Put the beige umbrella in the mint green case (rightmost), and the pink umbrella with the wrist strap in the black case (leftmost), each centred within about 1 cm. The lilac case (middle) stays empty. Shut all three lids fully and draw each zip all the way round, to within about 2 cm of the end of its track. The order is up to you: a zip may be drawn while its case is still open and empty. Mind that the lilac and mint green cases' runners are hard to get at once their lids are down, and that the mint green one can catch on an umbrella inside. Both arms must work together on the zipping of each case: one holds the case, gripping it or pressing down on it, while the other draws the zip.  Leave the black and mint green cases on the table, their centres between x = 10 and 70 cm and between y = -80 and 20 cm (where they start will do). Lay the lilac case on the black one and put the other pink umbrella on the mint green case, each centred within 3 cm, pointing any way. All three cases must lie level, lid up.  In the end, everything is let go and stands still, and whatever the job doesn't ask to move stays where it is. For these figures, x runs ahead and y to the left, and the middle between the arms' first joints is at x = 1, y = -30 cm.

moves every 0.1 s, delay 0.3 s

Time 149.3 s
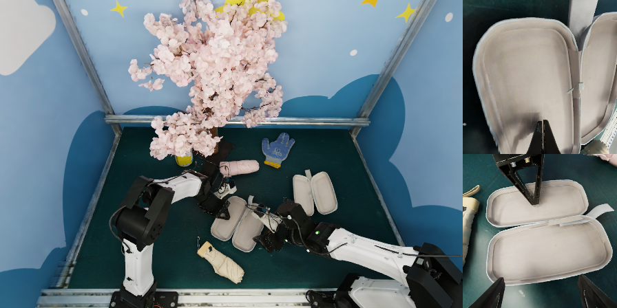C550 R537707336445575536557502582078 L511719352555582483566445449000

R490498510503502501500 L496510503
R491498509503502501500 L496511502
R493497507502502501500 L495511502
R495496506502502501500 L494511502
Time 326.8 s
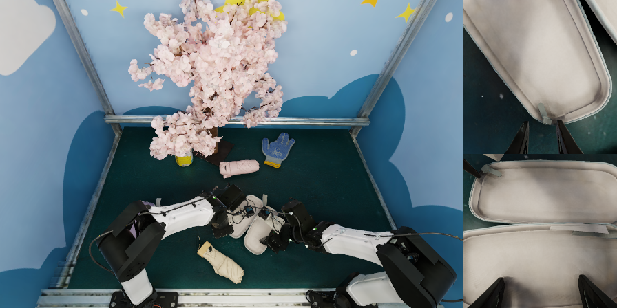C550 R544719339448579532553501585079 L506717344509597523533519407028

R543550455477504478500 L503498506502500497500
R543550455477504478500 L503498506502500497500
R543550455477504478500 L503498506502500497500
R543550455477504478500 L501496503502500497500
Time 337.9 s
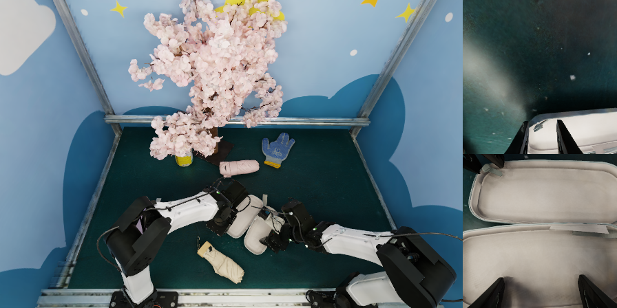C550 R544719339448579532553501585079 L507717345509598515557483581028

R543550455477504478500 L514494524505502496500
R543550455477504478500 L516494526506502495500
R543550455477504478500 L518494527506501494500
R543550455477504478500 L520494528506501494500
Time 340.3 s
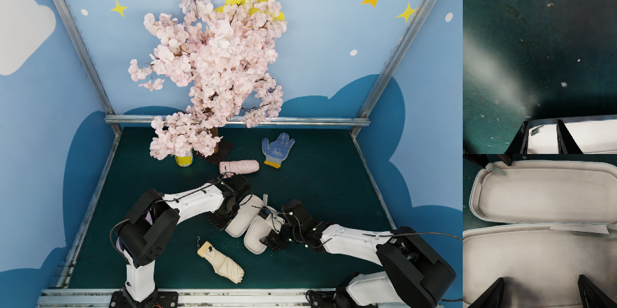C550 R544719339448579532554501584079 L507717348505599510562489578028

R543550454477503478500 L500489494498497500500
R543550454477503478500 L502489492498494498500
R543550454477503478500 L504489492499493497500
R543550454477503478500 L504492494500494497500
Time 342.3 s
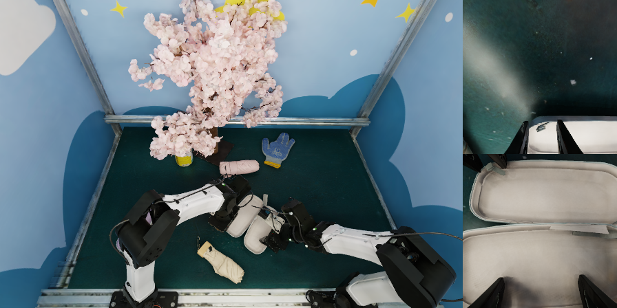C550 R544719339448579532554501584079 L507717346505600508556491582028

R543550454477503478500 L501498499
R543550454477503478500 L500498499
R543550454477503478500
R543550454477503478500
R543550454477503478500
R543550454477503478500
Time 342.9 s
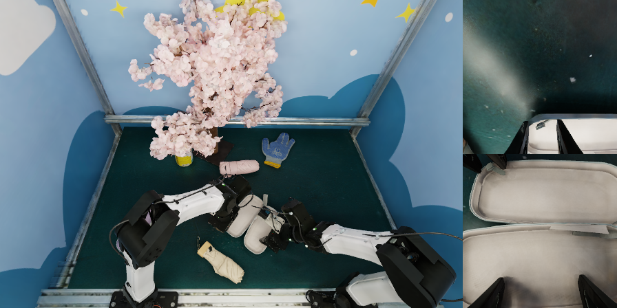C550 R544719339448579532554501584079 L508717346506600508556490582028

R543550454477503478500
R543550454477503478500
R543550454477503478500
R543550454477503478500
R543550454477503478500 L502500507499501501500
R543550454477503478500 L506499513
R543550454477503478500 L507499513
R543550454477503478500 L506503513499503501500
R543550454477503478500 L502507511498503503500
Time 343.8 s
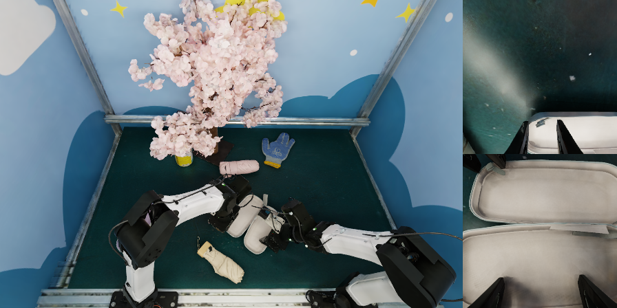C550 R544719339448579532554501584079 L508716346506599508556490582028

R543550454477503478500 L503508512498503503500
R543550454477503478500 L504506513499503502500
R543550454477503478500 L503506511499503502500
R543550454477503478500 L502506511498503502500
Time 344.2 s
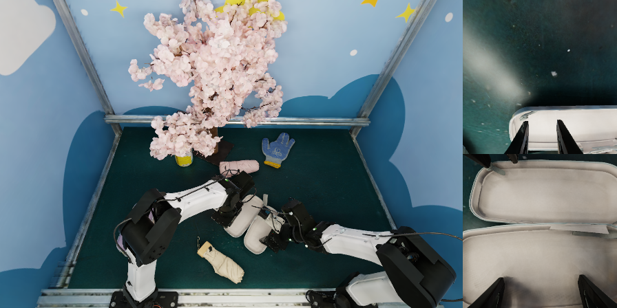C550 R544719339448579532554501584079 L511714350507599509558489581028

R543550454477503478500 L503507511498503502500
R543550454477503478500 L503507511498502502500
R543550454477503478500 L501508508498502502500
R543550454477503478500 L500508506498501502500
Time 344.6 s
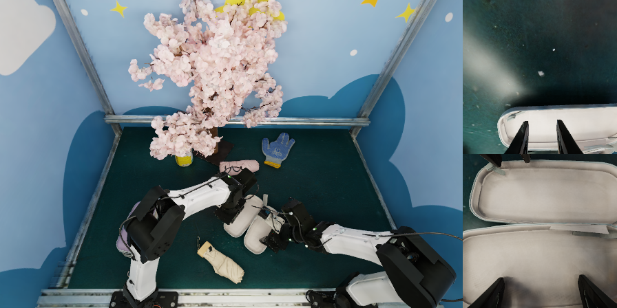C550 R544719339448579532554501584079 L513714352507599509559488580028

R543550454477503478500 L498508504
R543550454477503478500 L498508504
R543550454477503478500 L498508504
R543550454477503478500 L498507504
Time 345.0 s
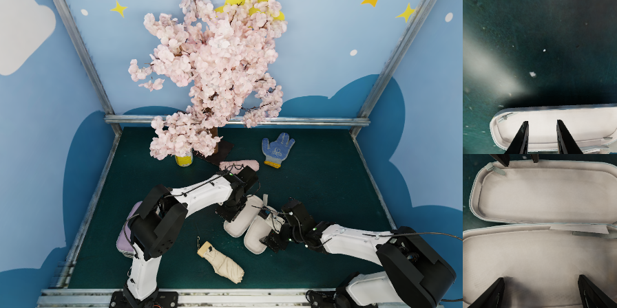C550 R544719339448579532554501584079 L514714354507599509560489579028

R543550454477503478500 L499506503
R543550454477503478500 L499504502
R543550454477503478500
R543550454477503478500
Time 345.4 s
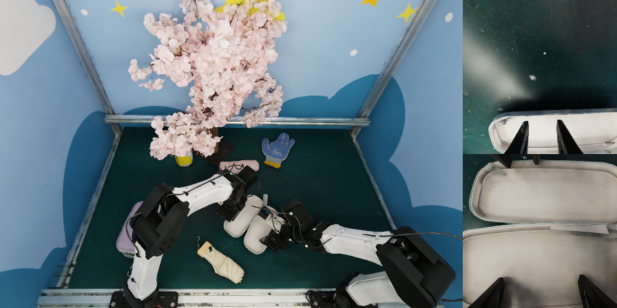C550 R544719339448579532554501584079 L514716355505600508561491579028

R543550454477503478500
R543550454477503478500 L499494499
R543550454477503478500 L498488497
R543550454477503478500 L492489488501498499500
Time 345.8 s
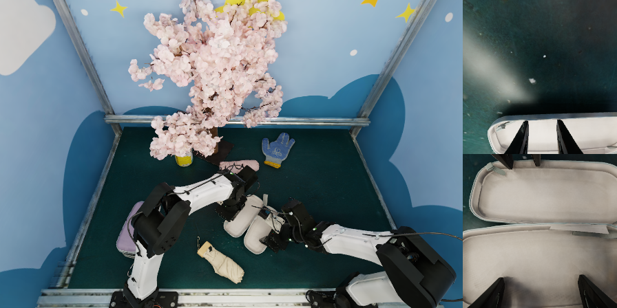C550 R544719339448579532554501584079 L514716355505600508561491579028

R543550454477503478500 L489491481502497498500
R543550454477503478500 L488492480502497498500
R543550454477503478500 L493491483503496497500
R543550454477503478500 L498492488504496496500
R543550454477503478500 L497495487504496496500
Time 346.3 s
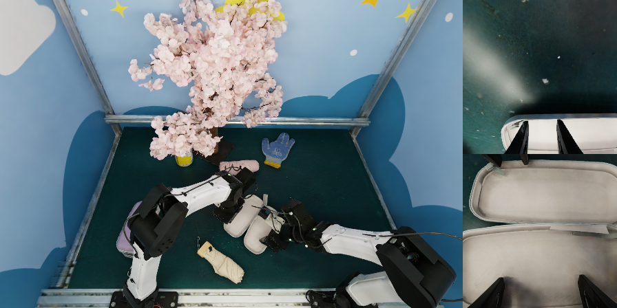C550 R544719339448579532554501584079 L510716351503600506561493579028

R543550454477503478500 L499495489504497496500
R543550454477503478500 L502497494504498497500
R543550454477503478500 L504499497504498497500
R543550454477503478500 L504502498504499497500
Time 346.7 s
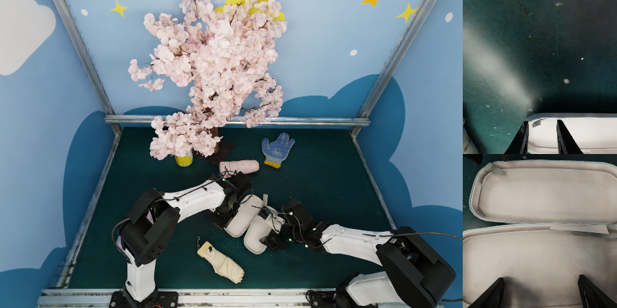C550 R544719339448579532554501584079 L507715347504600506558493581028

R543550454477503478500 L502502497503499498500
R543550454477503478500 L503502498503499498500
R543550454477503478500 L503501498503499498500
R543550454477503478500 L503501498503499498500
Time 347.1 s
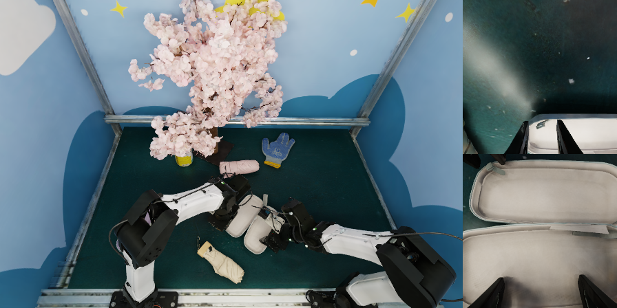C550 R544719339448579532554501584079 L507716346505600507557491581028

R543550454477503478500 L502500497
R543550454477503478500 L502500497
R543550454477503478500 L502500497
R543550454477503478500 L502499497
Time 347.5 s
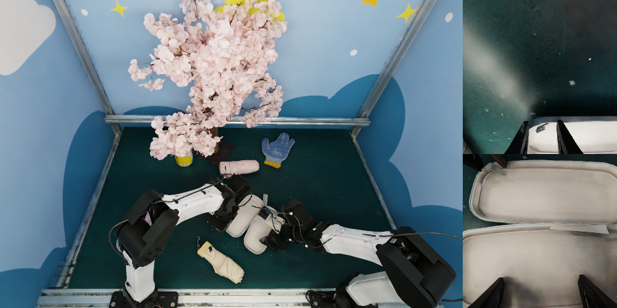C550 R544719339448579532554501584079 L507717347505600508557490581028

R543550454477503478500 L502499497
R543550454477503478500 L502499497
R543550454477503478500 L501499498
R543550454477503478500 L501499498
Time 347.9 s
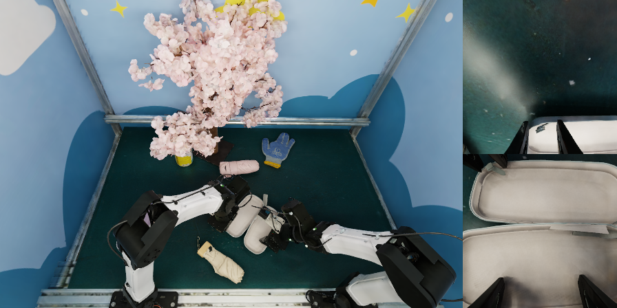C550 R544719339448579532554501584079 L507717347506599510557488582028

R543550454477503478500 L501499498
R543550454477503478500 L501499498
R543550454477503478500 L501499499
R543550454477503478500
R543550454477503478500
R543550454477503478500
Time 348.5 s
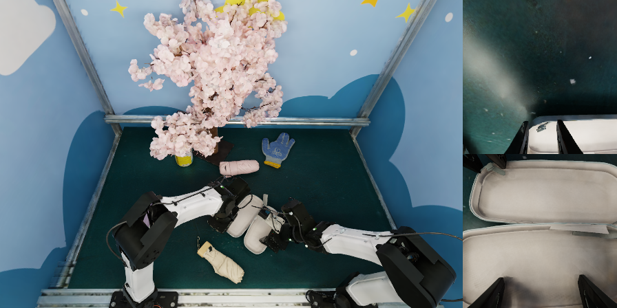C550 R544719339448579532554501584079 L507717346506599511556488582028

R543550454477503478500 L503498499
R543550454477503478500 L505497499
R543550454477503478500 L506497499
R543550454477503478500 L505497500
R543550454477503478500 L503496503
R543550454477503478500 L502496504
R543550454477503478500 L502496504
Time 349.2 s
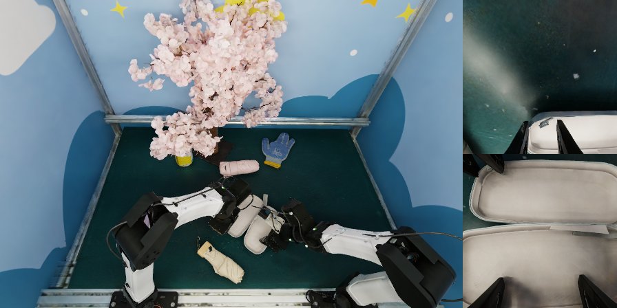C550 R544719339448579532554501584079 L508717345507599509557488581028

R543550454477503478500 L502496505
R543550454477503478500 L502497504
R543550454477503478500 L501499503
R543550454477503478500 L498501501
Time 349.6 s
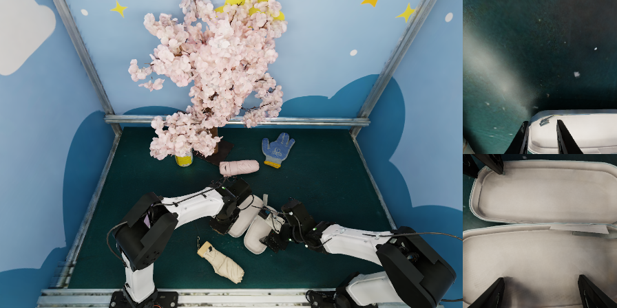C550 R544719339448579532554501584079 L509717345507599509557488582028

R543550454477503478500 L498502500
R543550454477503478500 L498502500
R543550454477503478500 L498502501
R543550454477503478500 L498502501
R543550454477503478500 L498502501
R543550454477503478500 L499502501
R543550454477503478500
R543550454477503478500
R543550454477503478500
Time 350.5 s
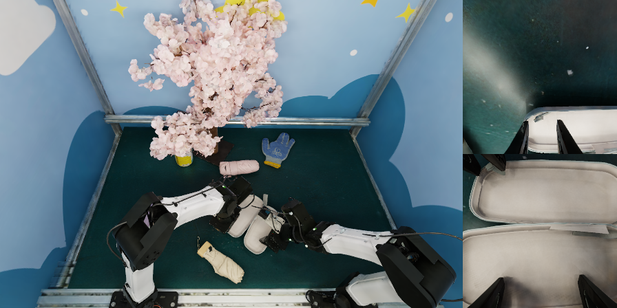C550 R544719339448579532554501584079 L509716346507599510556487582028

R543550454477503478500
R543550454477503478500
R543550454477503478500
R543550454477503478500
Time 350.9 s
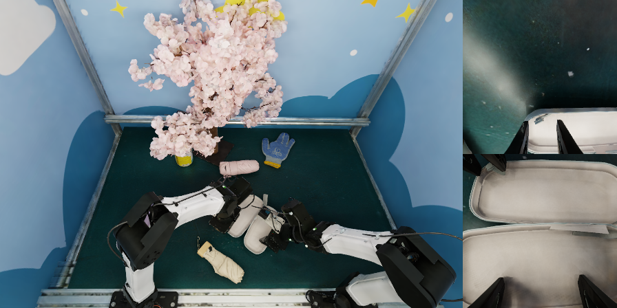C550 R544719339448579532554501584079 L509716346507599510556488582028

R543550454477503478500 L502500506
R543550454477503478500 L505500513500502500500
R543550454477503478500 L506500515
R543550454477503478500 L506499514500503500500
R543550454477503478500 L506498514500503499500
R543550454477503478500 L507497514501503499500
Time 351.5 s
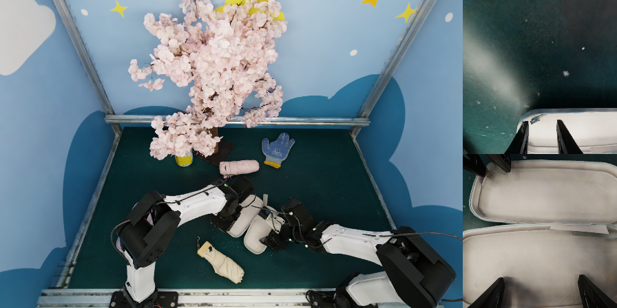C550 R544719339448579532554501584079 L510717347506599510557489581028

R543550454477503478500 L507497514501503498500
R543550454477503478500 L507498513501503498500
R543550454477503478500 L506498511501503498500
R543550454477503478500 L506498511501502498500
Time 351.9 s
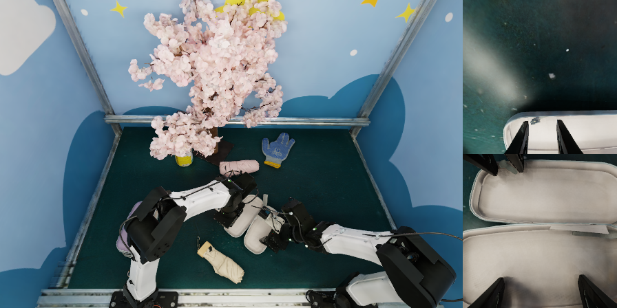C550 R544719339448579532554501584079 L512717350505599509559490580028

R543550454477503478500 L506498512
R543550454477503478500 L507498512
R543550454477503478500 L506498510
R543550454477503478500 L504498508
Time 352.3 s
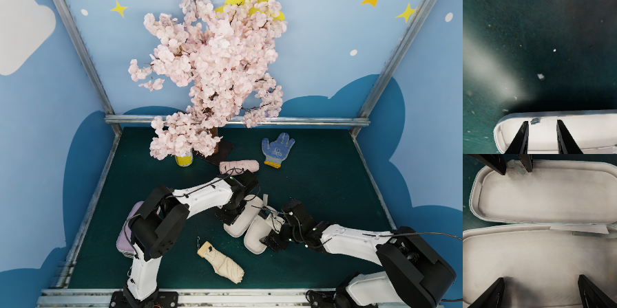C550 R544719339448579532554501584079 L513717352505599509560490579028

R543550454477503478500 L503498507
R543550454477503478500 L503498506
R543550454477503478500 L503498506
R543550454477503478500 L503498506
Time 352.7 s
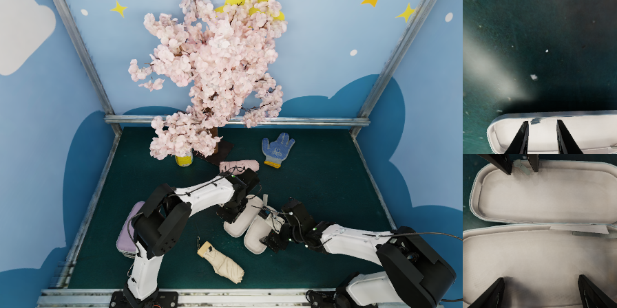C550 R544719339448579532554501584079 L514716354505600509561490579028

R543550454477503478500 L503498506
R543550454477503478500 L502499505
R543550454477503478500 L502500503
R543550454477503478500 L502500501
R543550454477503478500
R543550454477503478500
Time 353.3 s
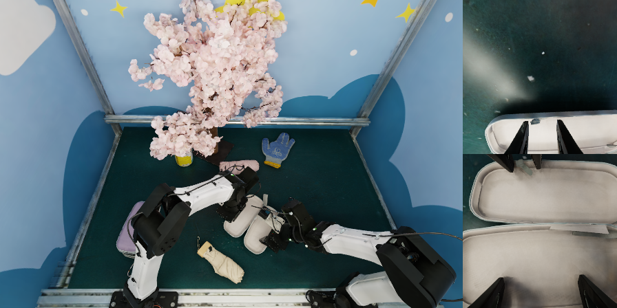C550 R544719339448579532554501584079 L514716355506599509561489579028

R543550454477503478500 L503500505500501500500
R543550454477503478500 L504499508
R543550454477503478500 L507499511
R543550454477503478500 L508499511500502500500
R543550454477503478500 L509499511
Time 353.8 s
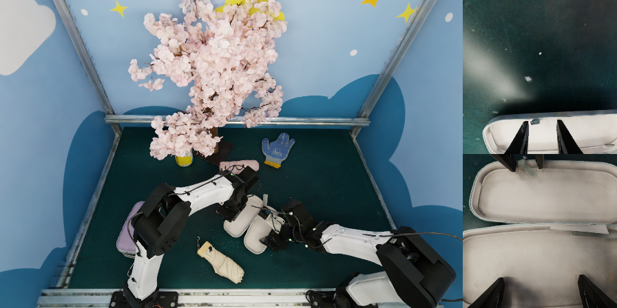C550 R544719339448579532554501584079 L515716355506599509561489578028

R543550454477503478500 L510499512
R543550454477503478500 L511499513
R543550454477503478500 L512498514501502499500
R543550454477503478500 L513498514502502498500
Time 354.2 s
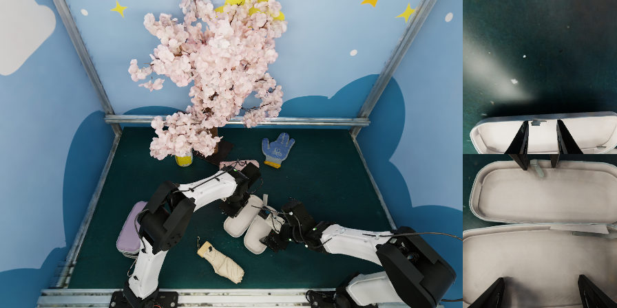C550 R544719339448579532554501584079 L517716359505600508562490578028

R543550454477503478500 L514498514502502498500
R543550454477503478500 L516498515502502497500
R543550454477503478500 L517498516503502497500
R543550454477503478500 L515498513503502496500
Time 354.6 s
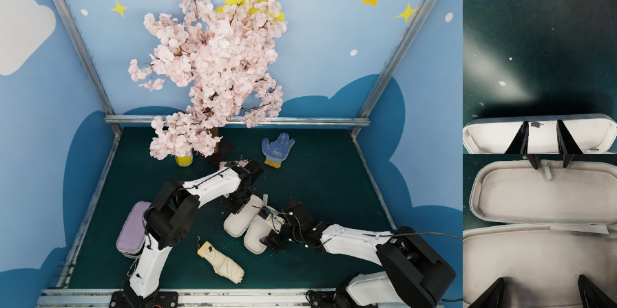C550 R544719339448579532554501584079 L518716361504600507564493577028

R543550454477503478500 L516498512504505496500
R543550454477503478500 L516498512504508496500
R543550454477503478500 L517498512504511496500
R543550454477503478500 L516498511505513495500
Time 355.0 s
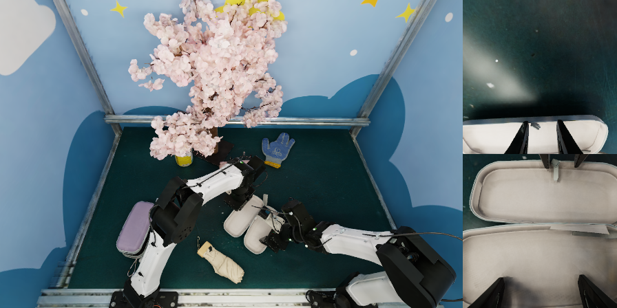C550 R544719339448579532554501584079 L520716364503600506565493575028

R543550454477503478500 L516498509505514495500
R543550454477503478500 L515498509505515495500
R543550454477503478500 L515498509505515495500
R543550454477503478500 L513498507504511496500
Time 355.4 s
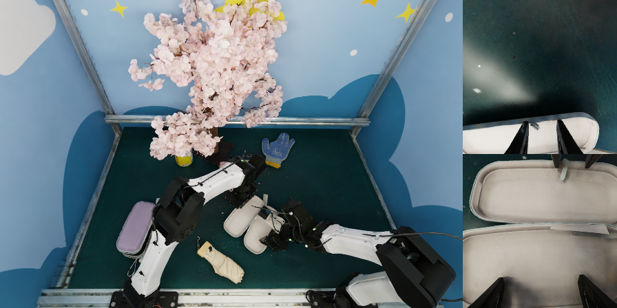C550 R544719339448579532554501584079 L522715366505600508572491569028

R543550454477503478500 L511499505503507496500
R543550454477503478500 L509499503502504497500
R543550454477503478500 L508499501501503497500
R543550454477503478500 L506500500
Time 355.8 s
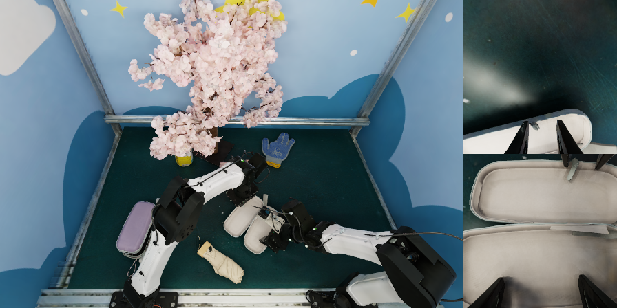C550 R544719339448579532554501584079 L524715368508599511579487560028

R543550454477503478500 L506500499
R543550454477503478500 L504500498
R543550454477503478500 L503500498
R543550454477503478500 L502501497
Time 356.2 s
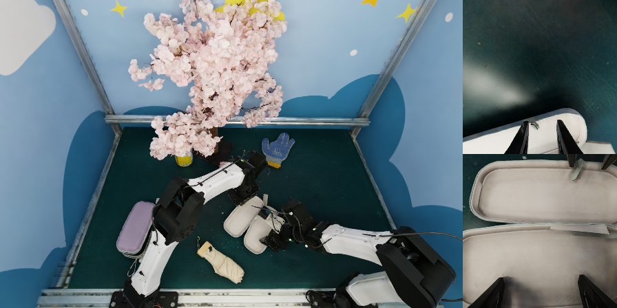C550 R544719339448579532554501584079 L525715369510599512580485557028

R543550454477503478500 L500501497
R543550454477503478500 L499501498
R543550454477503478500 L499501498
R543550454477503478500 L499501498
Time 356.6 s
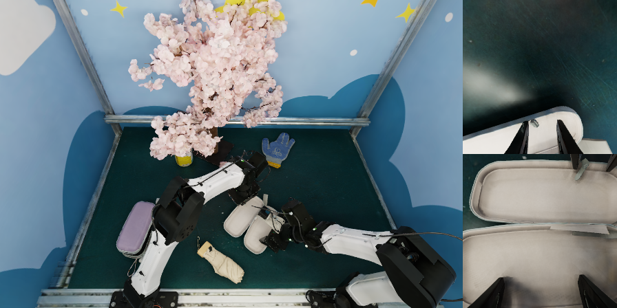C550 R544719339448579532554501584079 L526715370512599512580483557028

R543550454477503478500 L499501498
R543550454477503478500 L498501499
R543550454477503478500 L498501499
R543550454477503478500 L498501499
R543550454477503478500 L498501498
R543550454477503478500 L498501498
R543550454477503478500 L499501499
R543550454477503478500
R543550454477503478500 L501500502501504500500
R543550454477503478500 L503500505502509499500
R543550454477503478500 L505500507504513499500
R543550454477503478500 L507499507505515499500
R543550454477503478500 L508499509506517498500
R543550454477503478500 L510499511507520498500
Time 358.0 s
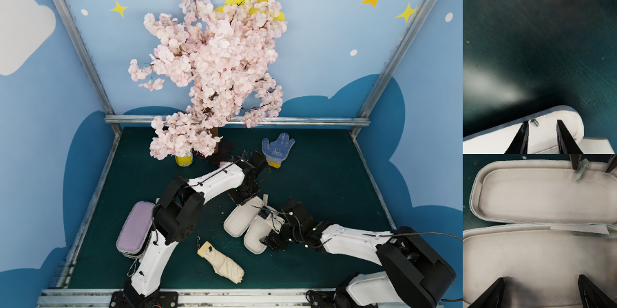C550 R544719339448579532554501584079 L527715369512599511583484554028

R543550454477503478500 L511498511508522497500
R543550454477503478500 L512498511509524497500
R543550454477503478500 L512498511509524497500
R543550454477503478500 L512499510509525497500
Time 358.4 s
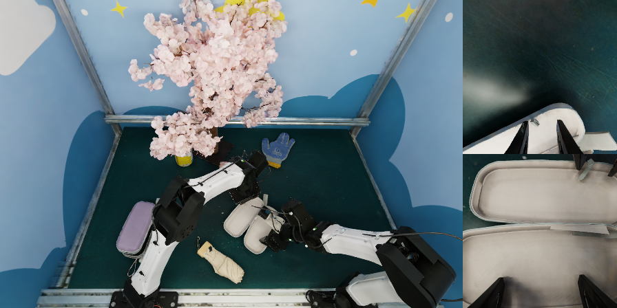C550 R544719339448579532554501584079 L528715370514598512590482539028

R543550454477503478500 L512499509509526497500
R543550454477503478500 L512499508509527497500
R543550454477503478500 L513499506509527497500
R543550454477503478500 L513499505508527497500
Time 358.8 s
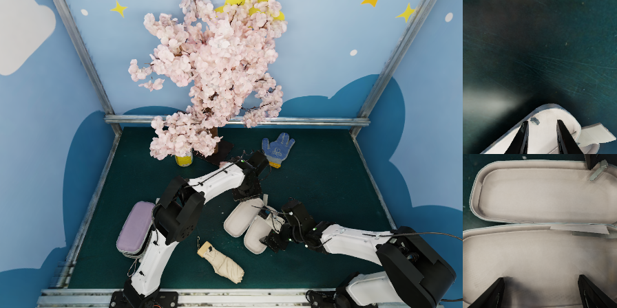C550 R544719339448579532554501584079 L531715372518597515597480516028

R543550454477503478500 L510499504506520497500
R543550454477503478500 L507499504504513497500
R543550454477503478500 L505500504503507497500
R543550454477503478500 L503500504503504497500
